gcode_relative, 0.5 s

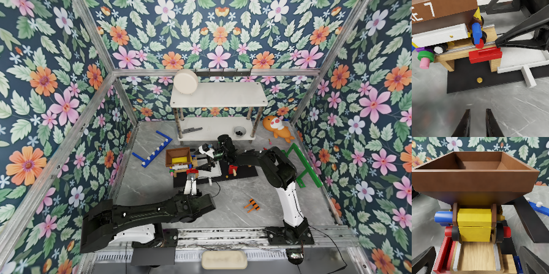R 350 120 115, -13 96 -25, 99 13 0, 94. L 190 153 128, 79 7 -61, -1 -99 -14, 19. Camera -125 84 908, 63 -1 -78, -2 -100 0

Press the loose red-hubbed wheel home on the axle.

T1 G91 G1 X-2.6 Y13.1 Z-3.2 A0.0 B0.0 C0.0 S94.6
T2 G91 G1 X0.0 Y0.0 Z0.0 A0.0 B0.0 C0.0 S20.4
